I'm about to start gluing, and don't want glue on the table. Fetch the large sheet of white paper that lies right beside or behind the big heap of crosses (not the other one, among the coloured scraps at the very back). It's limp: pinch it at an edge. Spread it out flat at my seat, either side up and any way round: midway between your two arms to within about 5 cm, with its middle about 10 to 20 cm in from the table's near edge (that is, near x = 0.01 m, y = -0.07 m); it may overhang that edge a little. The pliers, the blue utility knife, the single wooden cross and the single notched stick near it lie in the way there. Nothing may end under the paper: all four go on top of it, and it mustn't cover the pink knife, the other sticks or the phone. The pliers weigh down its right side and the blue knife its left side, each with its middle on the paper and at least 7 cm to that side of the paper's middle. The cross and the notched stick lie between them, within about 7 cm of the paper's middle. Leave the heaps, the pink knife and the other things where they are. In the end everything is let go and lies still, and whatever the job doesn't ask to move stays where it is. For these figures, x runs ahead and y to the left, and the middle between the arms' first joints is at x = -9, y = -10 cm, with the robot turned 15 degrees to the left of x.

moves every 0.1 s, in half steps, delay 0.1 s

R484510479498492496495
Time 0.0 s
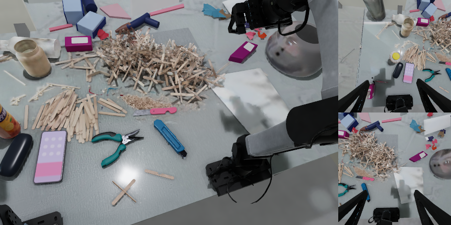C559 R564592378485585550595499532095 L396594318486586549595498530095

R469518458494486494495
R449528425491476491490
R439528400491470489493
R429538373487466485486
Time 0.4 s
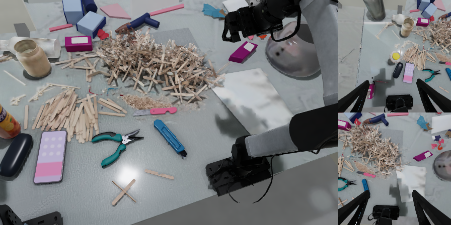C559 R557597372483588545591497541085 L396594318486586549595498530095

R426548359483464481490
R423562353480464477484
R427572353478466475489
R434586360480470475483
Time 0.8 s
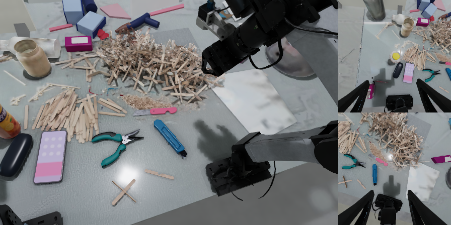C559 R540605350479592532574494567066 L396594318486586549595498530095

R439594370482472475489
R440606382484474475484
R432612393484472479489
R427616397485470481492
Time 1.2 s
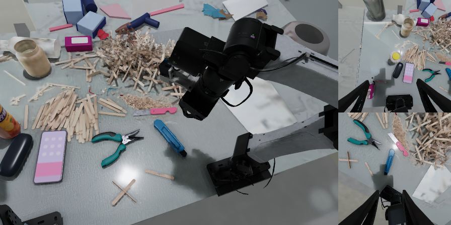C559 R528621326487598517552492585045 L396594318486586549595498530095

R420614395485468485500
R423604401483468489500
R429598409483470491500
R447588430485478493500
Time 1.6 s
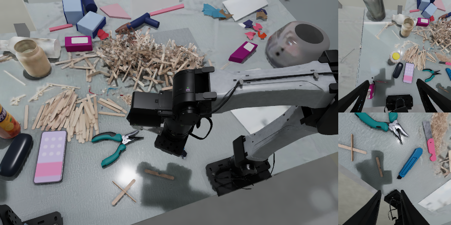C559 R516641310496600508533494594040 L396594318486586549595498530095

R460580443488482495500
R475564464490490499500
R486550477494494500500
R495528486
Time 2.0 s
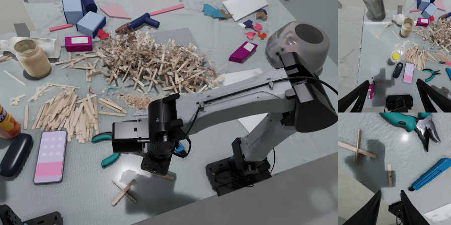C559 R510654302498600503525498597040 L396594318486586549595498530095

R499514490
R503506492
R510504493
R514504493499498492500
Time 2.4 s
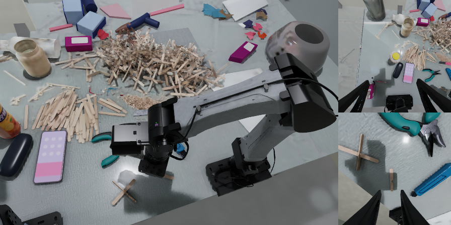C559 R508656302495600502524499597040 L396594318486586549595498530095

R514504495499498492500
R514504495499498492500
R512502497500500494500
R510500499
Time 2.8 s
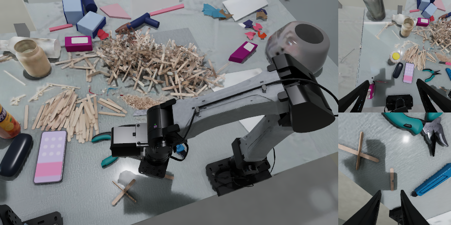C559 R508657301497600502523499597040 L396594318486586549595498530095

R506500500
hold
hold
hold
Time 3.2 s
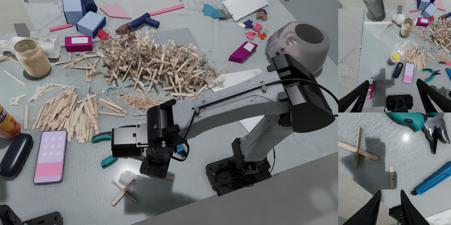C559 R509657301499600502523498597040 L396594318486586549595498530095

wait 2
R500520500
R502538498
R504556498
R500560496
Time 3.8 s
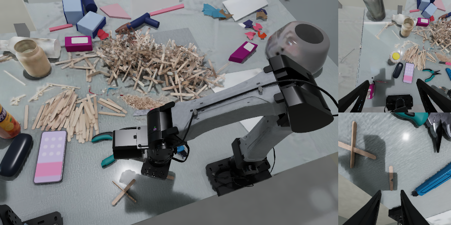C559 R511660301501600502523498597040 L396594318486586549595498530095

R490552497499500508500
R484544497499500510500
R480532497499500510500
R480526497499500508500
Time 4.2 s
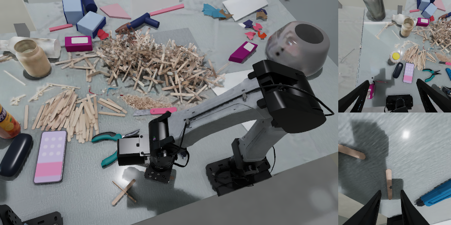C559 R513668301502600502523498597040 L396594318486586549595498530095

R484518497499500508500
R488514499498500506500
R490512499
R492516499
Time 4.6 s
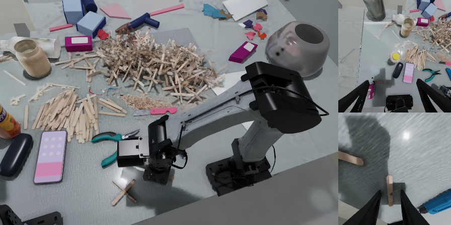C559 R512671301501600502523498597040 L396594318486586549595498530095

R492516499
R494516500
R494516500500500504488
R494518500500500504488
R496518502502500502483
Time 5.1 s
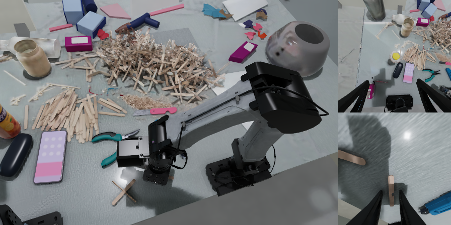C559 R511671300500600500523500597032 L396594318486586549595498530095

R498516506504502502488
R500516506504502502476
R502516506504502500482
R505516508504500498492
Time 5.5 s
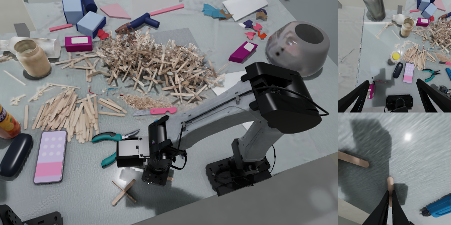C559 R510671300498600499523501597009 L396594318486586549595498530095

R505516508504500498492
R505516508504500498492
R505516508
R504516506
R505516508
R505516508
R505516508
R505516508
R505516508
R505516508
R505516508
R504516506
R505490508 L526508492496506500500
R507466508504502498492 L553518486492514501500
R511428515504514500492 L590530474486524503489
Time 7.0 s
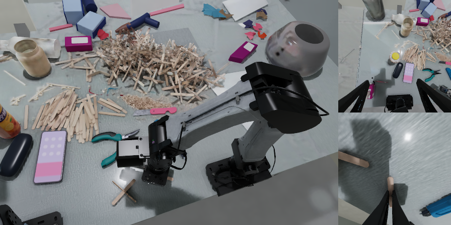C559 R511671300499600500523501597009 L398595318487587548596499527095

R518392523504526502492 L611536460484526503489
R542376551502540506492 L635546448478530504484
R576384577502548504492 L646554442474530506489
R617426602502554498492 L652566437470532506484
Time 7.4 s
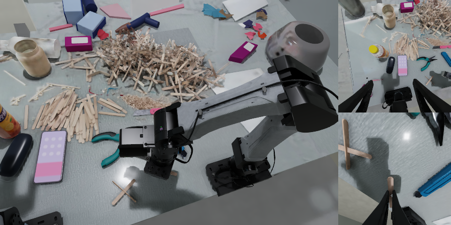C559 R513658304497600500534501594009 L420600314497590544600502504077

R642462608501552492492 L648574437469528508489
R654488607501550490492 L638588440471524510485
R646492604499544492492 L633596447473522510490
R633490601502538496492 L627610455473522512484
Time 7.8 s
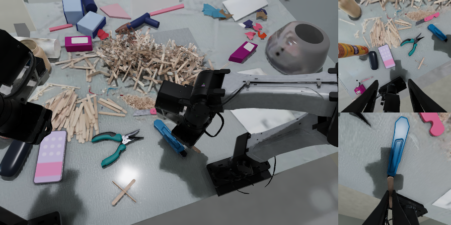C559 R534652323498600501565501576009 L449612303504596529596503474058

R627490595502532498492 L628616465477524510489
R623496592502526498492 L632618471478526506492
R621502592502524498492 L636618470480528503500
R604524581502518498492 L628610473480528499500
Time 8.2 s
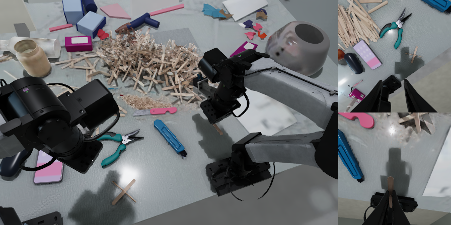C559 R556652340499600501586500551009 L470631295500599513588506454043

R584544576504514500492 L618606474480528497500
R548556559508504501492 L591594480484522497500
R525564542510498501492 L571588483488518497500
R506556530512494501492 L543570487492512499500
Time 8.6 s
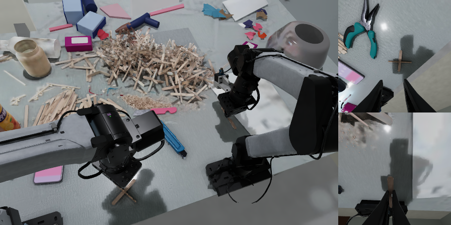C559 R570660348501600496592501538009 L488648291501600503581501441043

R502548528512496501492 L523558490496508498500
R500532526514496501492 L508536493
R500524524512498501492 L500522494
R501512520510498501492 L497512492
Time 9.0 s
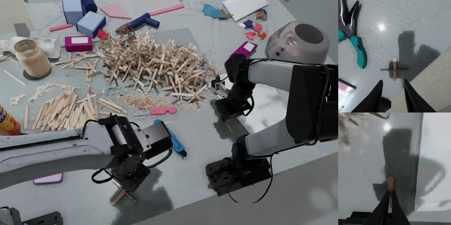C559 R570669349501600498592500540009 L492656291503600502579499438043

R501504518508498501492 L493510490494502504500
R501500514506498502492 L489510489494502506500
R503498510 L489510489494502506500
R502498506 L489510491494502506500
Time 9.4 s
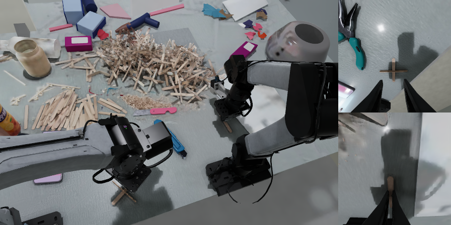C559 R570671351500600500592500540009 L493656291504600502578498438043

R502498504 L491508493496502506500
L492504495
L494500494
R500498502502500500522 L494500496
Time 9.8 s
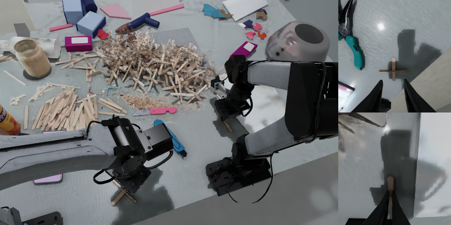C559 R570671351500600501591500541009 L492657290503600501578499437043

R500498502502500500522 L496500498
R500498502502500500517
hold
hold
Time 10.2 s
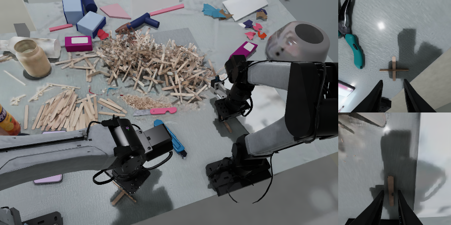C559 R570671351500600501591499541029 L492657290502600500578499437043

hold
hold
hold
R500474498 L500520500
R498446498 L502540500
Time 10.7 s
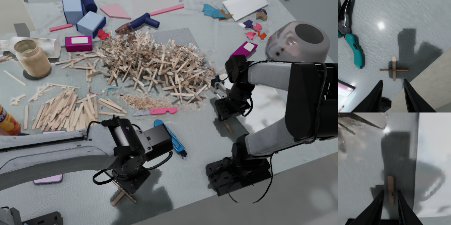C559 R570670351500600501591499541029 L492657289501600500578499437043

R483410493500494500507 L504558500
R469386488500490500507 L510564503
R425398461496484500513 L517556507503500492500
R391422432490484499509 L521546511505498490500
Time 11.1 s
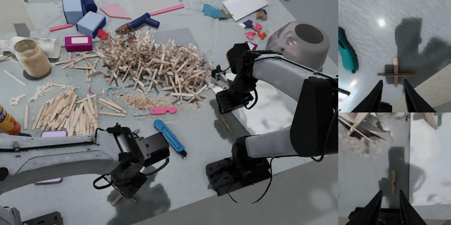C559 R566657353499600507589498546038 L489666288498600498578501437043

R365458409486484497514 L523534512505498490500
R359480410488492495510 L523526512505498492500
R368496425492500497506 L519518511504500494500
R376504441496506496500 L515512507504500494500
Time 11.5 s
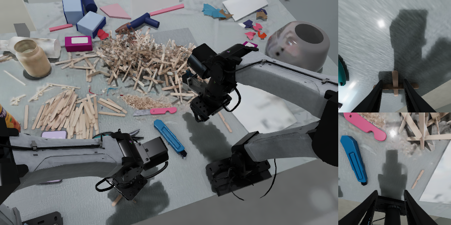C559 R544651340499600503577499564054 L490672288500600499578500437043

R393510459498510500500 L512512505
R400510469502510504500 L510516505
R421510482502512504500 L508516503
R435510487502512504500 L508518503
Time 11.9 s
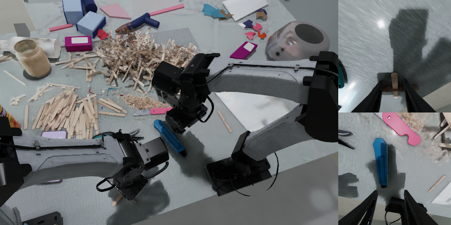C559 R528653331501600501575498567054 L490672289500600499578500437042

R456504497502512504500 L508518503502498496486
R470500502502510504500 L508518503502498496486
R478496504502506504500 L504518506504498498481
R482494503 L504518504502498498488
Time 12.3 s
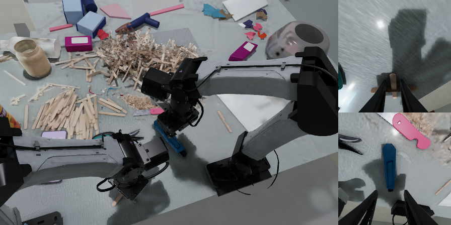C559 R524655330501600501577499564054 L491672288501600499577499437027

R484494503 L502518504502498498477
R484494503 L504516504502498498482
R486496503 L502514504502498500492
R494500500 L502514502500498500493
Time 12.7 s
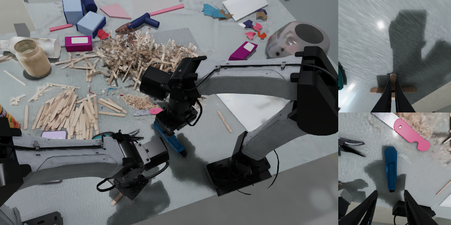C559 R522654330499600502577499563054 L491672289501600500577499437009

L502514502500498500493
L502514502
L502514502
L502514502
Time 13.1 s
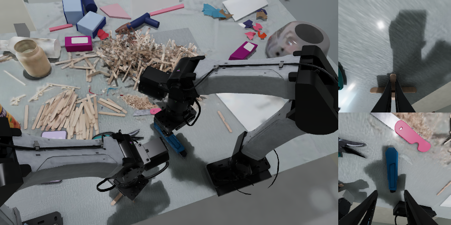C559 R521654330499600502578499563054 L491672289501600500577499437009

L502514502
L502514502
L502514502
L502514502
L502514502
L502514502
L502514502
L500490502
L498464502500494500493
L482428501500472500493
L466392500502450498493
L424384499504426494493
L379398496504410496493
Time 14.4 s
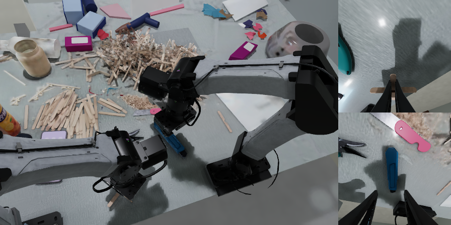C559 R521654330499600502578499563054 L488665288501600500584499446009

R504522498 L337442489500398500492
R506542496 L318478479494396504493
R509562491 L338510477494404504493
R511570491 L364524482498414502493
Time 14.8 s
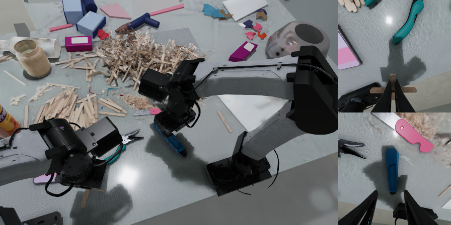C559 R522657330499600502577499563054 L464656288502600502600498493009

R504564496 L415544488500442502493
R498556498500500504500 L450554496502462500493
R494542500 L482552507504480498493
R494532500 L499546518508488495493
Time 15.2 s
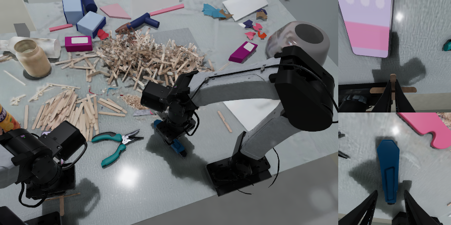C559 R524667328501600501577498564054 L448664284498600498597502523009

R496522500 L508532524510492493493
R500518498 L510524521510496495493
R504514498 L507512520510496495493
R506512496 L507504518510496495493
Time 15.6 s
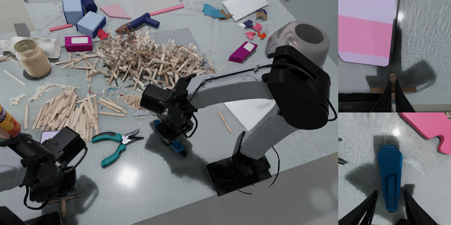C559 R522669329498600503577500564054 L448671284499600498597502525009

R508512495498500498494 L505500516508496495493
R510510495498500496494 L505498512506496498493
R512510493498500496489 L503496512506496498493
R512510493498500496492 L503496510506496498493
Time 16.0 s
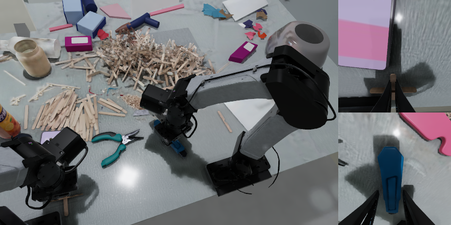C559 R522670329498600503577500564047 L448672285500600500597500525009

R510508495498500496489 L501496508504496498493
R506506498498500498493 L501498508504496500493
R502504498500500500488 L500498506504496500522
R500502500500500500491 L500496506504498500522
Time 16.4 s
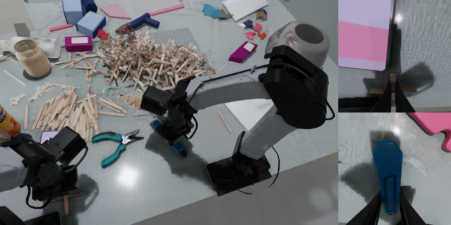C559 R523671329499600502577499564033 L449672286500600501597500526010

R502502500500500500479 L500496504502498500517
R504502500500500498483
R504502500500500498484
R504502500500500498484
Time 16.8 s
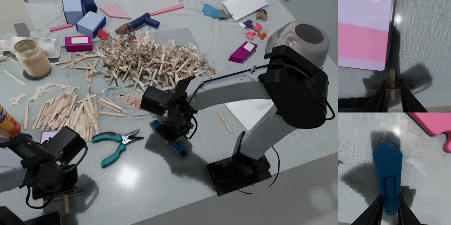C559 R522671328499600502577500564027 L449671286501600502596499527029

R504502500
R504502500
R504502500
R504502500
R504502500
R504502500
R504502500
R504502500
hold
R504502500
hold
R504502500
R504502500
R506476502500502498490 L500476500
R510448503500504498490 L500450502
R535416514500518498490 L511416511502524500508
R552386526500530502490 L519398517500548500508
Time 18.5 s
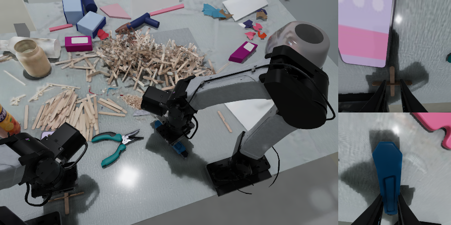C559 R525670328502600501577498564027 L449667288501600503596499527031

R586396550503542508490 L539410535498576502514
R621422562502548506490 L556430548494596504510
R634470557500544502490 L573466563493608509515
R631506543498536498490 L583486574494614506510
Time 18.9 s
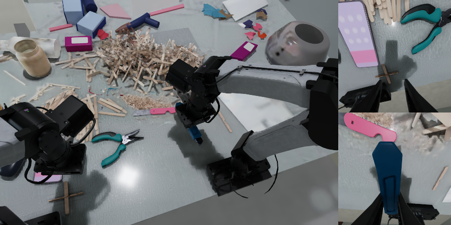C559 R540657338500600503592499540027 L457652297503600504600498496048

R586534526498518500490 L590500584498616502514
R546546523502504504490 L594502588500618500509
R506544524509494509490 L594508588502616498505
R488542529513492509490 L594512586502614498500
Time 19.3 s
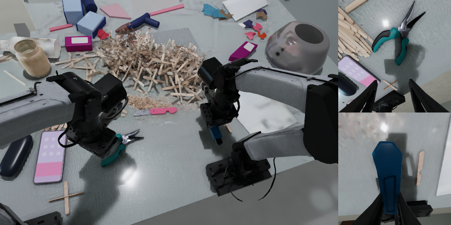C559 R557664339505600496597496525027 L471651311501600500585499447063

R480528531515494511490 L579518571500600498500
R480518531515496511490 L568522559500588498500
R480506531513498511490 L551522539498562498500
R482502525511498509490 L540520525498540498500
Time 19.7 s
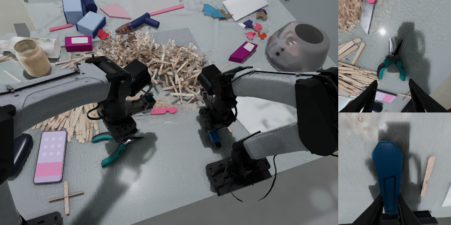C559 R557670340504600497596497527027 L483654324502600500554499416064

R483498521509498507490 L527514508498524498500
R487496517509498507490 L518508497498516498500
R487496515507498508490 L514504493498510498500
R489496515507498508490 L514504493498508498500
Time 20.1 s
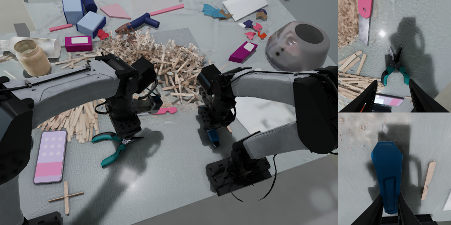C559 R557671341503600499596497527026 L486656327502600499545498410064

R489496513507498508490 L514504493498508498500
R489496513506500506490 L514504493498508498500
R491496511504500506522 L512504493498506498500
R491496511504500506522 L508504495
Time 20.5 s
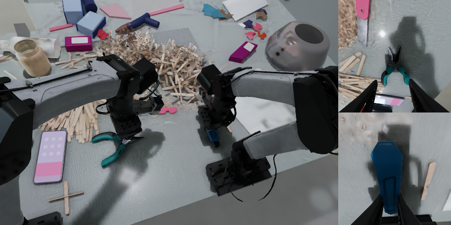C559 R557671341503600499596497528028 L486656327502600499542499409064

R493496509504500504517 L506502498
R494496502 L504502500
R500496496 L504502500
R502496496
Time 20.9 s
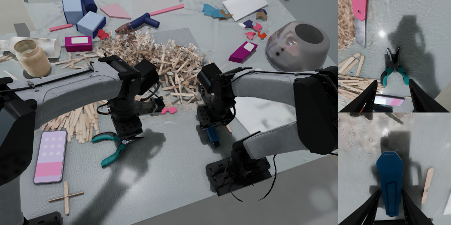C559 R555671343501600503596499528047 L487656326502600499541498409064

R502496496
R502498496
R502498496
hold
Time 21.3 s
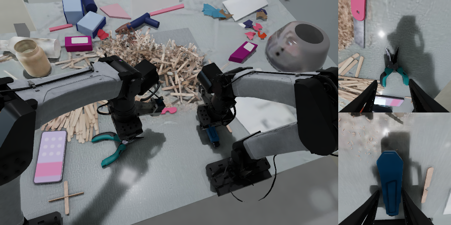C559 R555671343501600503596499528047 L487656326502600498541497409064

hold
hold
hold
R498498504
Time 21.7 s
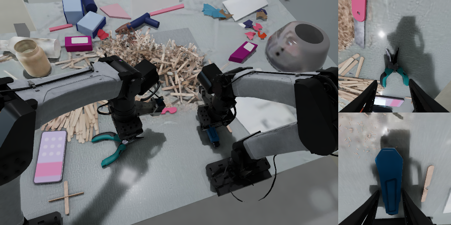C559 R556671342501600502596499528047 L487656326503600498541497409064

R498498504
R498470504 L500520500
R498442504 L500542500
R509404511510500503500 L498562498500502502500
R525384512514498505500 L496576494
R572398527520496505500 L498570496
